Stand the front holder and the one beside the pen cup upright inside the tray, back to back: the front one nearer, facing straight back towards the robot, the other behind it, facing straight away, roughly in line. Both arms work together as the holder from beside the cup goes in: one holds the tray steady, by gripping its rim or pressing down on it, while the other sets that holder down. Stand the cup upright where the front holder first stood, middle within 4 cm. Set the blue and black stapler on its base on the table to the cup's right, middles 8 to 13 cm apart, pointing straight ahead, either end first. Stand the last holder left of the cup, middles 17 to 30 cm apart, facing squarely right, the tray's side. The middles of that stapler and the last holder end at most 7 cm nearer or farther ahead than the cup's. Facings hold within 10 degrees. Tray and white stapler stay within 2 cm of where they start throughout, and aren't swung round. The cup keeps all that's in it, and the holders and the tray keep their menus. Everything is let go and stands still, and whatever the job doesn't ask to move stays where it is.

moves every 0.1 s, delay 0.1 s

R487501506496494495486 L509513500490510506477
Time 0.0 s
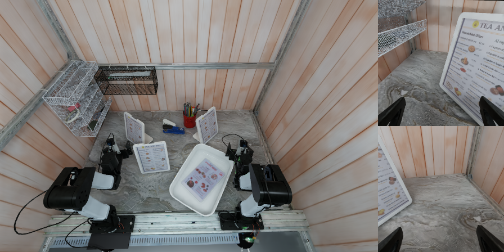C551 R570695374513518598599501486094 L401690373481516597598497520095

R475502513492488490486 L518525500480519512477
R459491522491482484492 L522522500476527516488
R449477529494477480500 L522512501477531517500
R443472528494475477500 L521504496479533515500
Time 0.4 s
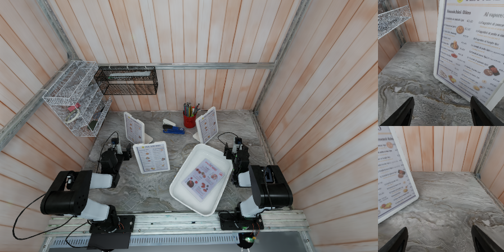C551 R561693379502523597600490500081 L405694374497532595599510500072

R443476524492475474500 L522504491479535513500
R443481518490475472500 L523504483479535510500
R443481514489474470500 L523501478480535508500
R444481510490474469500 L524496472481535505500
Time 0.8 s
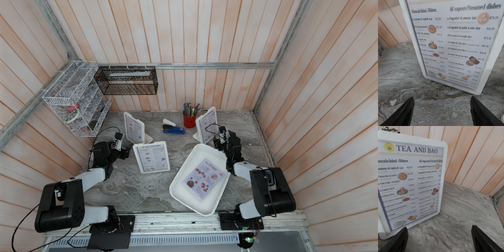C551 R542683388484530594591467526081 L409692373519548585593519468072

R444480507490474468500 L524492467482535503500
R444482505490474468500 L524488463484534500500
R444485505490474468500 L524485458485533497500
R448496505488475470500 L525482455485531493500
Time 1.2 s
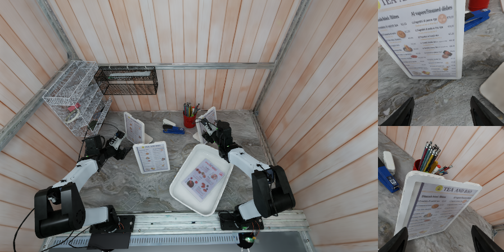C551 R524671393471540587569446548081 L412688367541560569578516440072

R451503504487477471500 L526478453486530491500
R454514502485479474500 L528477452486529486500
R454520500483480476500 L529477451484528482500
R453528502481483479500 L529478455483525479500
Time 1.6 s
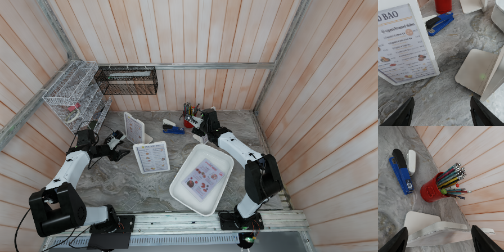C551 R509670397465555576545438565081 L416681359557564552562507422072

R452533505479485481500 L529475460484523477500
R455539505478488486500 L525479470485518477500
R461544503477491490500 L520482478485514477500
R470549501475496495500 L513488487487510481500
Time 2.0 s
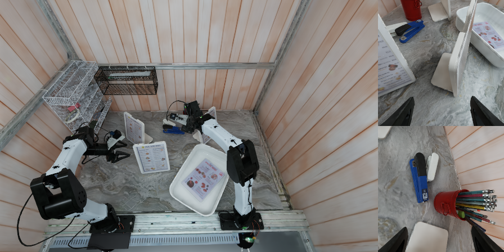C551 R491680403466574558524447581081 L422677352577558526542485410072

R474550502474499499500 L509490493489506484500
R479547502476502503500 L507489494493503488500
R483544501478504505500 L506487493495501490500
R489534499483504504500 L505487494497500492500
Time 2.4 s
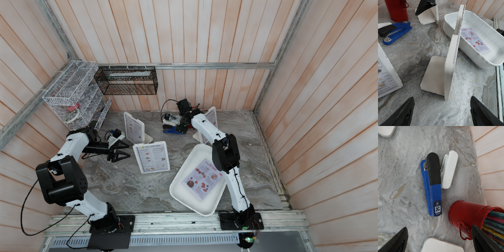C551 R483694408466584542525464590081 L423677352583553518535476409072

R493525501487504504500 L504488495497499493500
R496514499492502503500 L503489496497498493500
R497506497494501503500 L503489496496498493500
R499503496496500502500 L503491496497499494500
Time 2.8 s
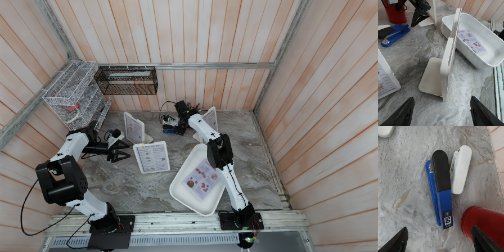C551 R481700408466586537528472592081 L423676351584551518534475410072

R498502497497500502500 L502493497497499496500
R499502498497500502500 L502497498498500498500
R499502498497500502500
R500502499
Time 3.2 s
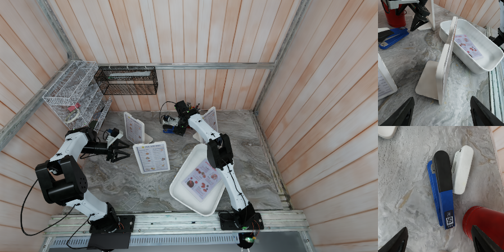C551 R481700408464587535528474592081 L424674350586548517534471410072

R500503499
R500503499
R500503499
hold
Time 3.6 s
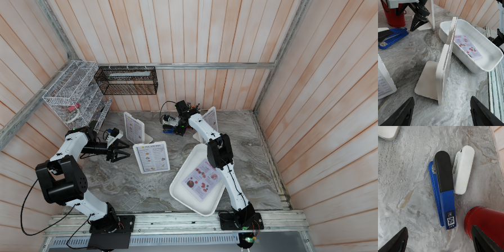C551 R481700407464587534529475593081 L424674350586548517534471410072

hold
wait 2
R497512505501501500500 L508507509501498501500
R494523510 L517513518502496501500
R492533512 L527518517502497501500
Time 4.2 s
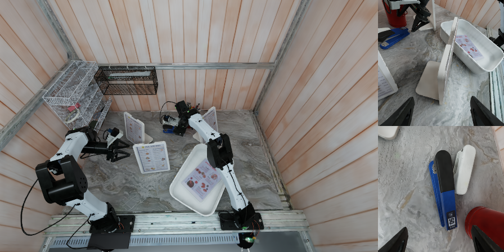C551 R481703408464587534529476593081 L425676352586549518535471411072

R491537512 L534517512502498500500
R491526510 L530510506503499500500
R492515509503500501500 L526506502503499499500
R494506507503500501500 L515502502503499499500
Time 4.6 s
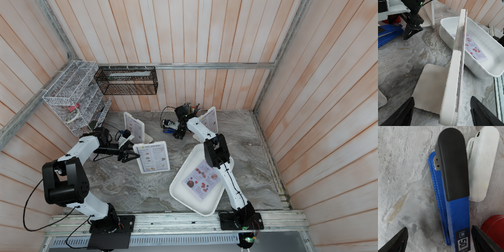C551 R479714410465588532529478593081 L436682353586549516534470411072

R496502506 L508499502503498499500
R496497506503500501500 L503496503503498499500
R496494506503500501500 L502496500
R496494505503500501500 L503496499
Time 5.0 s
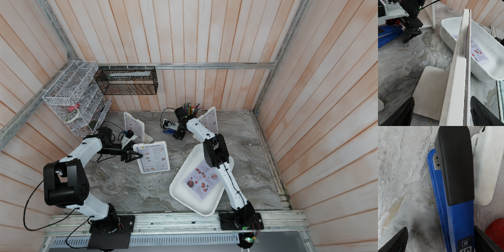C551 R479716410465588532529478593081 L437683354585549517535470411072

R496496504 L503496498
R498497503 L503496498
R499498503 L502498499
R499498503
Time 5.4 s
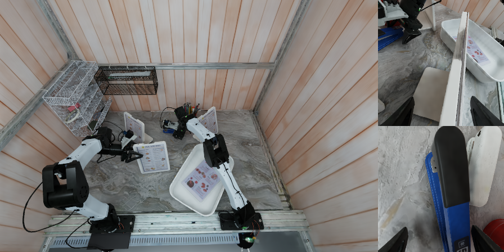C551 R479715411464587533529477593081 L437682354586548518535472411072

R500498502
hold
hold
hold
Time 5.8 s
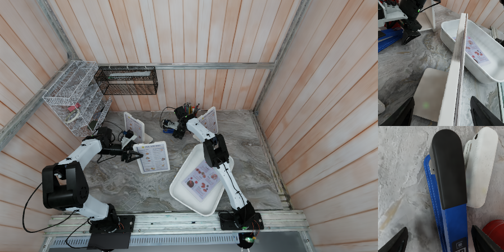C551 R479715411464587534529476593081 L438682354586548519535472411072

hold
hold
R500500500500500500460 L500500500500500500460
R500500499500500500460 L500500500500500500460
R500500499500500500460 L500500500500500500460
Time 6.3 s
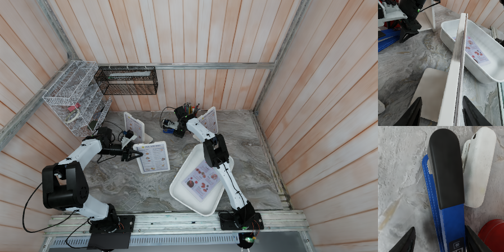C551 R479715412464587535530475592042 L438682354586548518535472411033

R500501497499500500460 L500501500500500501467
R500501497499500499468 L499501500500500501477
R500501496499500499474 L498502500499500502486
R500501497499500499474 L498502500499500502486
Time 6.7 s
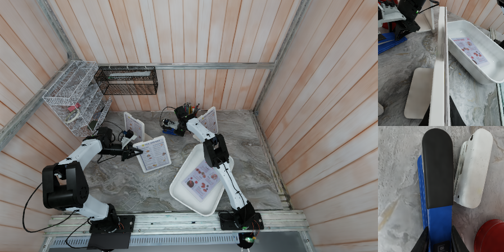C551 R479715412464586535530475592027 L438681354586547518534471411015

R500501497499500499474 L498502500499500502486
R500501497 L498502500
R500501497 L498502500
R501501497 L498502500
R500501497 L499502500
R500501497
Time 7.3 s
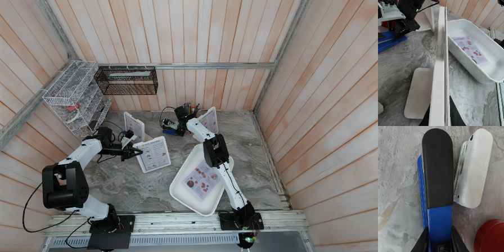C551 R479715412464586535530475592027 L438681353586548518535471411015

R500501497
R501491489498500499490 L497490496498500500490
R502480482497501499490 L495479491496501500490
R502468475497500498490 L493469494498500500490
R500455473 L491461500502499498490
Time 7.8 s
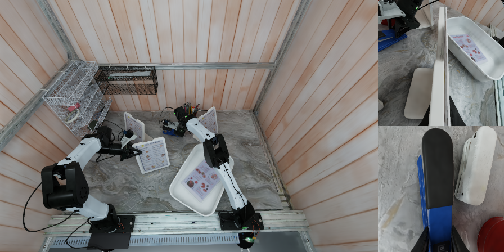C551 R479714408467589532531478593027 L436679352584552515535470411015

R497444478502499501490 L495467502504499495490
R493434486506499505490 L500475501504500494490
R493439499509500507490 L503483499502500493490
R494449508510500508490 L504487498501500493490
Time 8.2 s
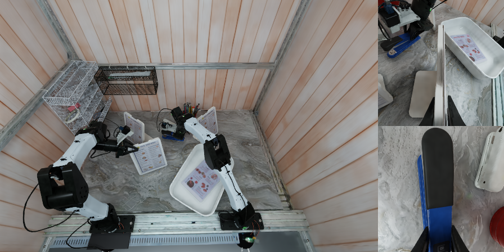C551 R479707398471592527528482594027 L434674353583553516536472411015

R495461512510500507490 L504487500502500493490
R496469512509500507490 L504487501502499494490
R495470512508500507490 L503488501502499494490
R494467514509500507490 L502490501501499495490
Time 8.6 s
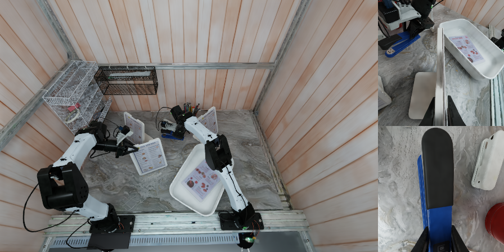C551 R480706397471592526528482594027 L434673353584552516535471411015

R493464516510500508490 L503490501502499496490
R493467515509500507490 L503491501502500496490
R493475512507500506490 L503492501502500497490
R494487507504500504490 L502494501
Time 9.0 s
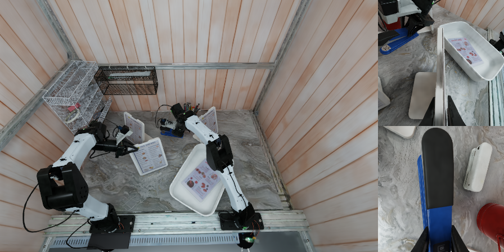C551 R478697400466588534529476593027 L435672353585549517535470411015

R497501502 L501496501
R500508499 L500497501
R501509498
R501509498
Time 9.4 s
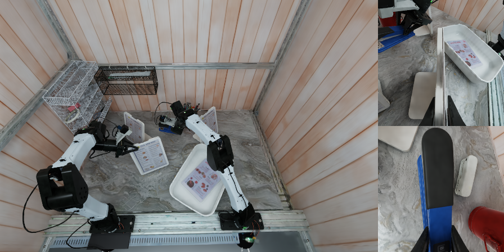C551 R477695401464586535529475592027 L435671353586548517534471411015

R501509499
R501508499
R501508499
R501508499
R501508499
R501508499
R501508499
R501507499
R501507499
R501506499
R501506499
R500504500
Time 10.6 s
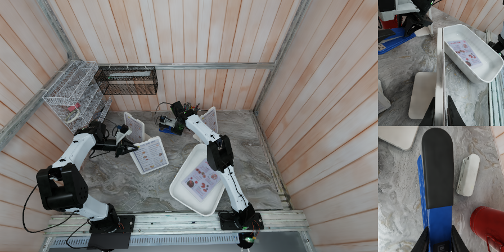C551 R477696401465587534529476592027 L435670353586548517534471411015

R500502500
hold
hold
hold
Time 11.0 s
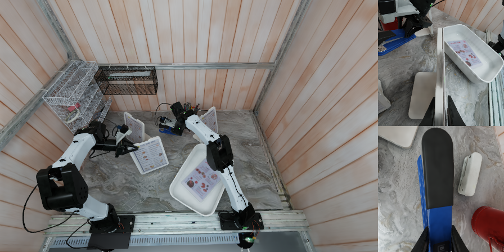C551 R477697401465587534529476593027 L435670353586548517534471411015

hold
R500500497496511503490 L490492491496494501490
R500501494492522506490 L480483482493488502490
R499502488491532506490 L465477476494479502490
R500500485492538505490 L456477473495474503490
R495494478496541504490 L454486480495471502490
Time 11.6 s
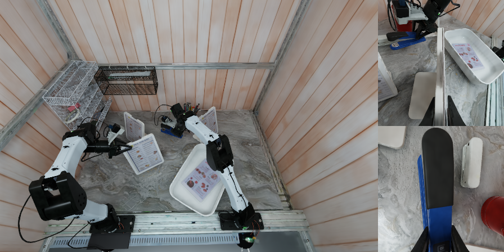C551 R478701399469590532549486586027 L427663350582549531548473416015

R491484473501542504490 L455498488493471500490
R491475469505543504490 L456507500492472499490
R493469468509544505490 L454510509494472499490
R497471465510544505490 L461512511496477500490
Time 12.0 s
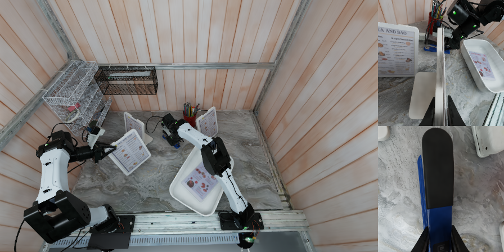C551 R474708385485593534579490560027 L410658347566549556573471439015

R502477461509544504490 L467512510497482500490
R506484456508542503490 L480511507498489501490
R509488451508541501490 L488510505498494501490
R513490448507537500490 L494510503498497501490
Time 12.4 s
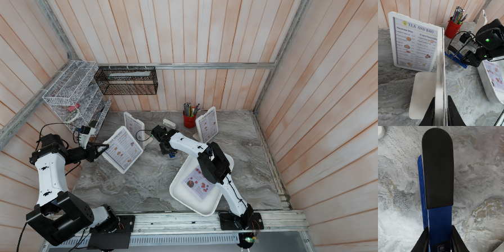C551 R472709368498592539596491527027 L403659349559549564581470450015

R515490447507533499490 L496509502498498501490
R516489454507525498490 L496509501498498502490
R516487461507518496490 L496509501498498502490
R515483480507511496490 L497508501
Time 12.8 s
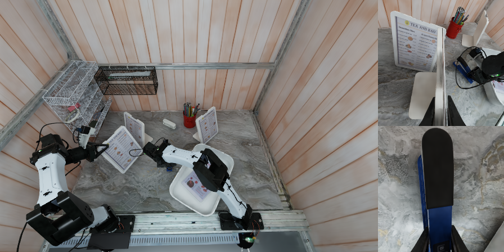C551 R471713351507592538600491503027 L403660349558550564581469451015

R516482492507507495490 L498505501
R517481500506504495490 L499503500
R518481502506503494490
R518481503506502494490
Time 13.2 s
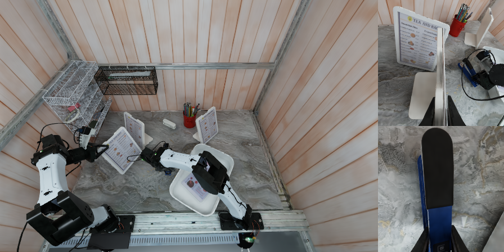C551 R471713348508592538600493498027 L402661349556552565582470452015

R518481503506501494490
R513490504506501495490
R507502506506500497490
R504513504504500497490
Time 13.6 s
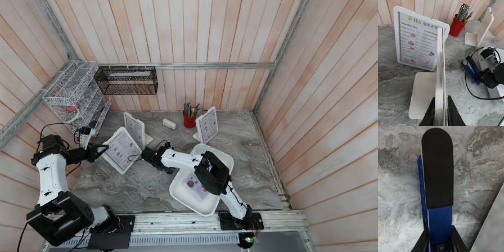C551 R474710348511591541599490497027 L402661349556552565583470452015

R504519502502500497490
R500513503
R498509504
R498507504
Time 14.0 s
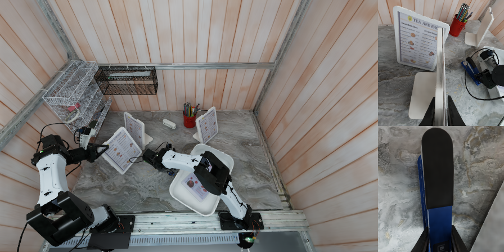C551 R475713348512591540599488496027 L402661349556552565583470452015

R499507504
R499507504
R500507504502499498490
R500507503
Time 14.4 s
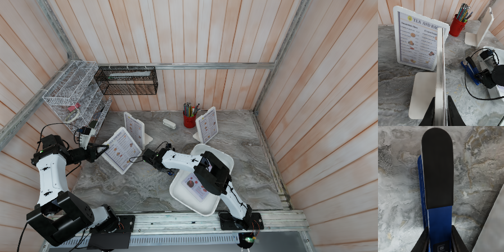C551 R475713348512590542599489496027 L402661349556552565583470452015

R500508501
R500507500
R501507500
R501505499
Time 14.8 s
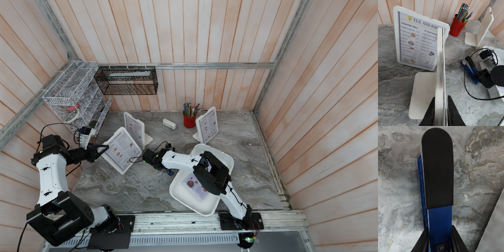C551 R475714349513590543599488496027 L402661349556552565583470452015

hold
hold
hold
hold
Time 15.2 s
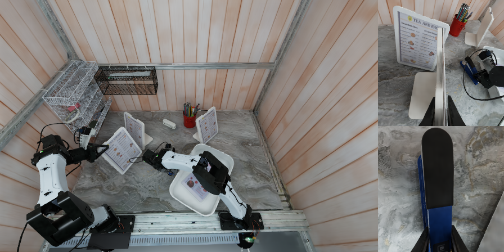C551 R475714349512590543599488497027 L402661349556552565583470452015

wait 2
R500501499500500500518
R500501499500500500518
R500501499500500500516
R500501497
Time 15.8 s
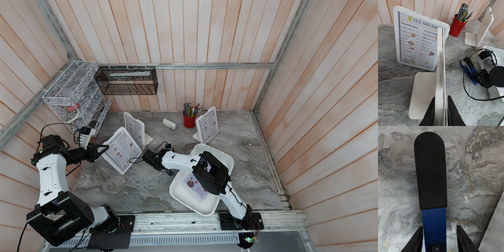C551 R475714350513589544599487497043 L402661349556552565583470452015

R503496493497501499500
R506490490496501497500
R501480485495499498500
R495470483494496499500
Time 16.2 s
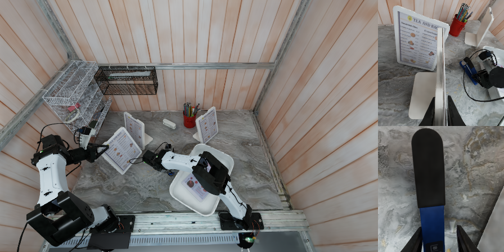C551 R476714348515589543599484497044 L402661349556552565583470452015

R491473483486488502500
R492480484477480502500
R497483501477478503500
R500481519481478505500
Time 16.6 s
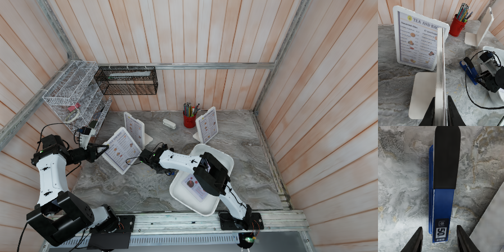C551 R473709345510594532598485514044 L402661349556552565583470452015

R503479544491484507500
R505479558499488508500
R505480565505491508500
R503480570510493509500
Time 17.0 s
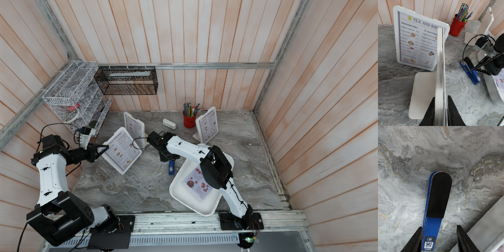C551 R477702362501595531597491523044 L402661349556552565583470452015

R502479572513494509500
R501477575515494510500
R502474577517495510500
R504472578519495511500
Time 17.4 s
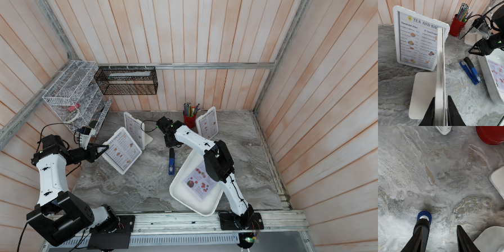C551 R480697384494590543597494525044 L402661349556552565583470452015

R506471579520495511500
R507470579521494511500
R507471577521494511500
R508471573521494511500
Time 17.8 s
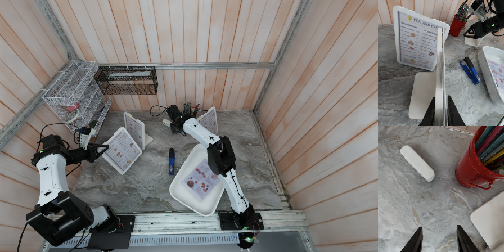C551 R486692407488581558597496525044 L402661349556552565583470452015

R507475562518495510500
R505476554517495509500
R502479541513495508500
R500482532511496507500
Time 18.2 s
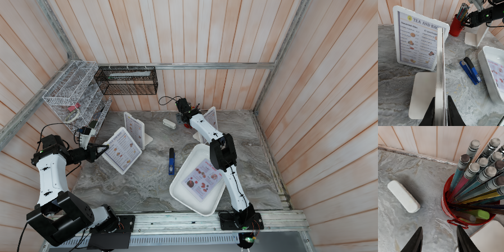C551 R492689423485572568597496525044 L402661349556552565583470452015

R496484522508496506500
R494486515506496506500
R493486512505496506500
R493487510505497506500
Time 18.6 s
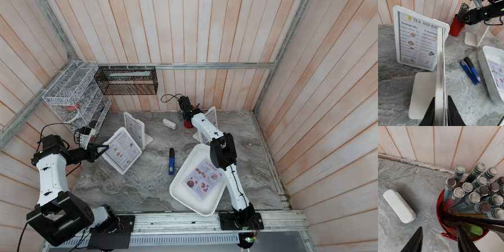C551 R492689426484570570596496526044 L402661349556552565583470452015

R494487510505497506500
R495487510504498505500
R496489508503498504500
R498492506502499503500
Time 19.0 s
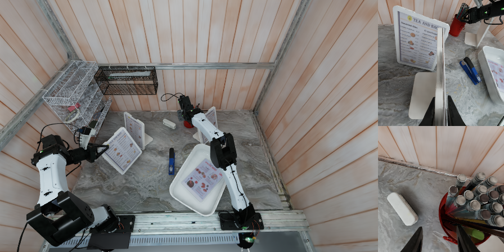C551 R491687427481568571596498527044 L402661349556552565583470452015

R499498502
hold
hold
hold
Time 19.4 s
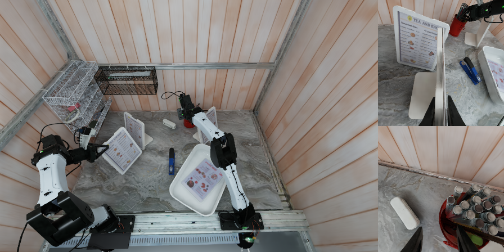C551 R491685429479566572596500528044 L402661349556552565583470452015

hold
hold
R498509505500500500487
R497517511501500500487
R496524515500500500492
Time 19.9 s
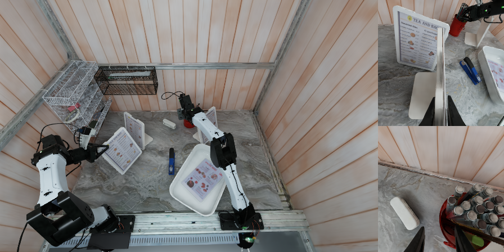C551 R490687430479566572596500528032 L402661349556552565583470452015

R497526516
R498519514
R499511511
R499506506
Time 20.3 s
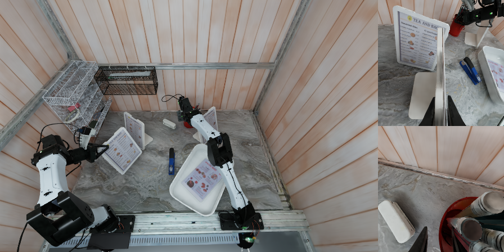C551 R489695434479566572596500528031 L402661349556552565583470452015

R499505502
R500504499
R500504499
R500504499
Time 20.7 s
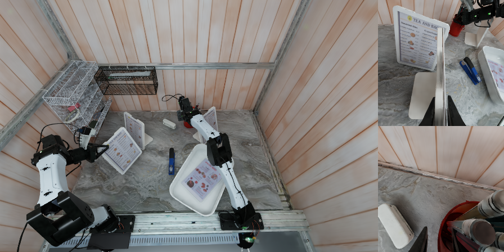C551 R489695435479565573596500528031 L402661349556552565583470452015

R500504499
R500504499
R500504499
R500504499
R500503499
R500503499
R500503498
R500503498
R500503498
R500503498
R500503498
R500503498
R500503498
R500503498
R501503498
R501503498
R501503498
R500503498
R501502498
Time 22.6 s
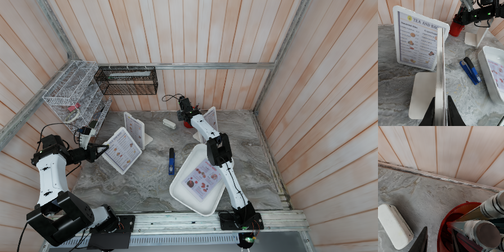C551 R489695436479565573596500528031 L402661349556552565583470452015

R501502498
R501502498
R501501498
R501501498
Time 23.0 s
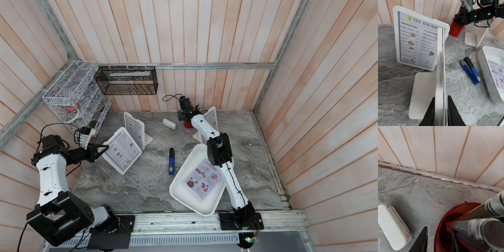C551 R490696436479565573596500527031 L402661349556552565583470452015

R501501498
R501501498499500499469
R501501498499500499469
R499501498499500500488
R499502498499500500488
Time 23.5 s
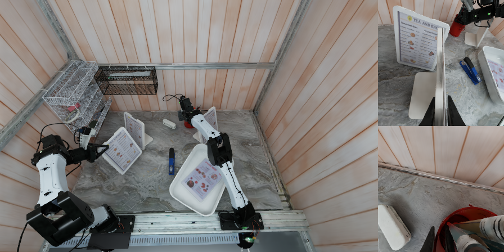C551 R490695436480565573596500527013 L402661349556552565583470452015

R499502498499500500488
R499502498
R499502498
R496491493
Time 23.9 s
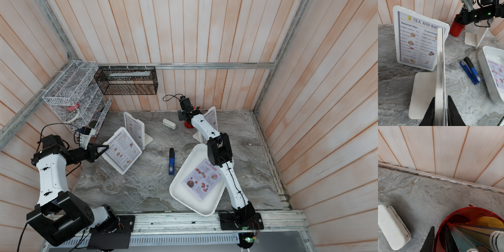C551 R490695436480565573596500527013 L402661349556552565583470452015

R493480487
R493480488
R494481489
R494481494
